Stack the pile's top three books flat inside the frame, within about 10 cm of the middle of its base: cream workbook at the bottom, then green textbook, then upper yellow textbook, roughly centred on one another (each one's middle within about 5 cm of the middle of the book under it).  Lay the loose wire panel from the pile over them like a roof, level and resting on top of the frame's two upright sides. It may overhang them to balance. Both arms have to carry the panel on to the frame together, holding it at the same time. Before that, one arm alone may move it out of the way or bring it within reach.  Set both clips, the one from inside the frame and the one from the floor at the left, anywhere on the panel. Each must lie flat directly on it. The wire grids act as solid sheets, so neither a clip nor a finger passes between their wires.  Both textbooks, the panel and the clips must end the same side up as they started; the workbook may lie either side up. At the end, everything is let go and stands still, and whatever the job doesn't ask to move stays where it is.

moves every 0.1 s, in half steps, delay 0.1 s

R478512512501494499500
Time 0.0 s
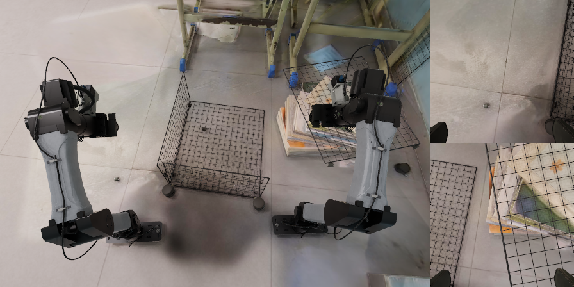C563 R588660352499588548600501501092 L411664346499589546600498506092

R460524524504488499500
R425546537504476499493
R402556539504470499493
R384566537501464499491
R380570535501462499494
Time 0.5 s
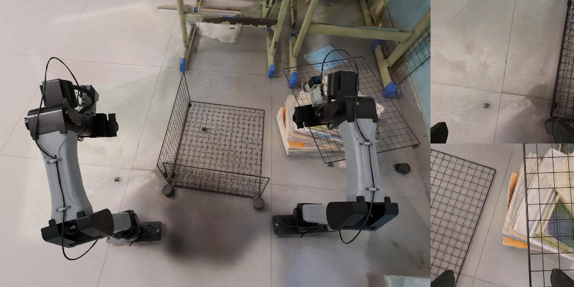C563 R574668359491587548598500519085 L411664346499589546600498506092

R378576537499460499492
R377584538496458498494
R376586537496458498492
R374584535496456498494
R374584535496454498492
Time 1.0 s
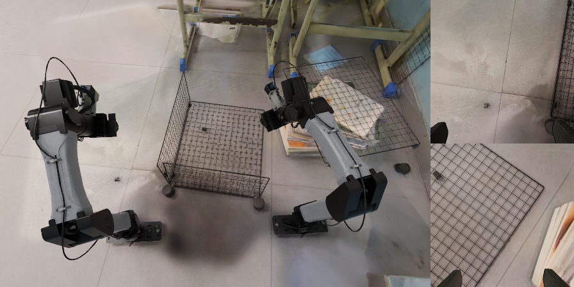C563 R548685368478587544588499547072 L411664346499589546600498506092

R373584534496452498494
R371582532496452498492
R368574538500452500494
R364560545503450503492
R364556547504450504494
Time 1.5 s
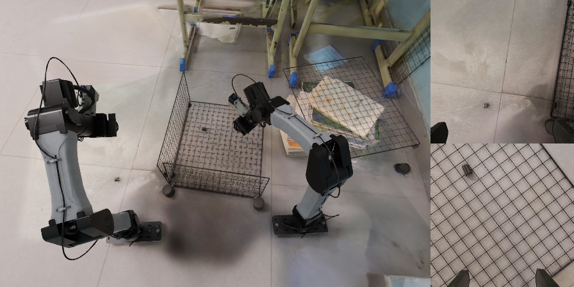C563 R523706375469590531570499572058 L411664346499589546600498506092

R367558542504450504492
R371560538501450504495
R384550531501456504494
R398542529501460504500
R420526525503470506500
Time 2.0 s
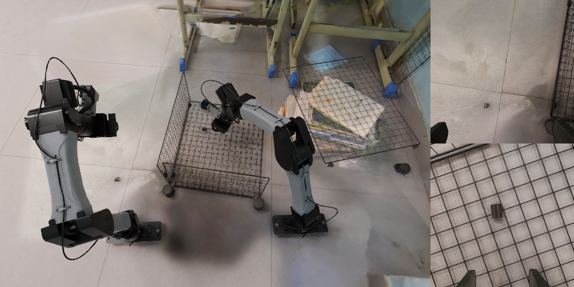C563 R500722383463591518546501589047 L411664346499589546600498506092

R433514527505478506500
R456502517505488506500
R470494509503492506500
R479490503503494506500
R481490504503496506500
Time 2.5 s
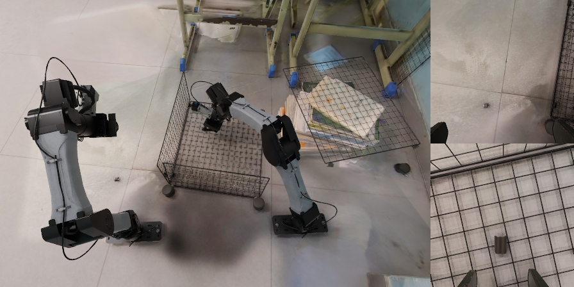C563 R493726386461591516537500593046 L411664346499589546600498506092

R483494502501496504500
R483494502
R484494501
R490496498
R494498500
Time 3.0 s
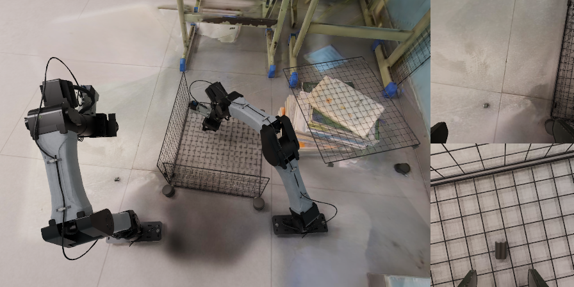C563 R491725387460590516536500593046 L411664346499589546600498506092

hold
hold
hold
hold
R498522504501500501500
R494542508503502503500
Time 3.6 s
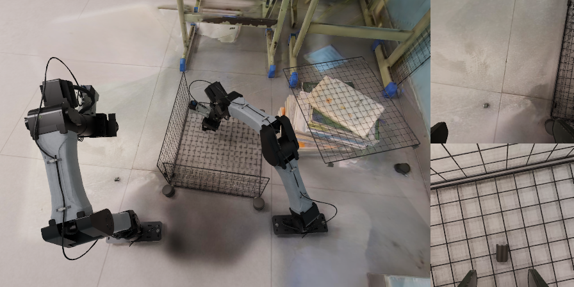C563 R490725387459590516535500594046 L411664346499589546600498506092

R497558503501502501494
R506576489496500496494
R511570482492500494500
R511554482493500496500
R510538485494500497500
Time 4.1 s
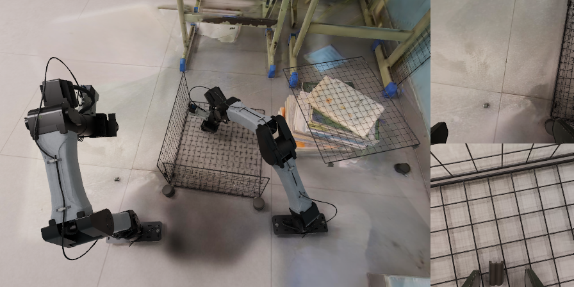C563 R488733389457589518535498594041 L411664346499589546600498506092

R510528485496500496500
R509524486496500496500
R508522488496502496500
R509520489
R509520489
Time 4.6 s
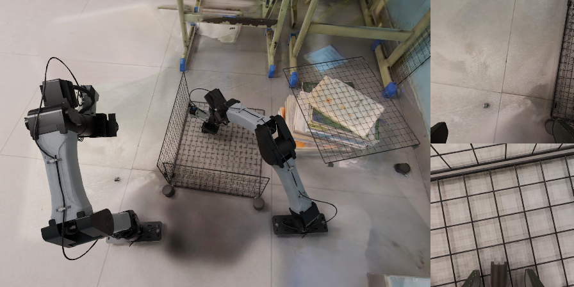C563 R489735388458589517535498594041 L411664346499589546600498506092

R510522490
R510522490
R510520490496502496500
R512520489496502496500
R512520489496502496500
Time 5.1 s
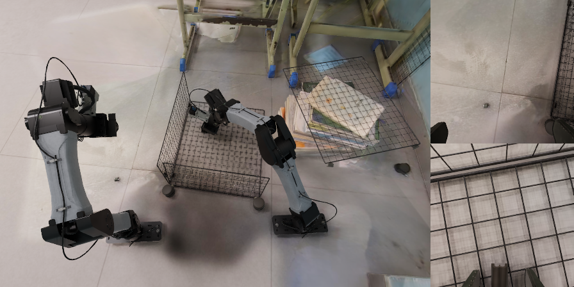C563 R488735388457589518535498594041 L411664346499589546600498506092

R513514488495502494484
R516508485493502493484
R514506492496502493477
R516504499499504493485
R517504506502504493484
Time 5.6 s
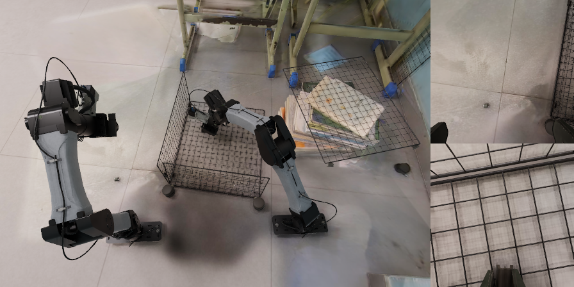C563 R487735386455588514533502594015 L411664346499589546600498506092

R519504509502506493487
R524476505500506492488
R527450500499506490488
R555414506500514492490
R576382520507522499490
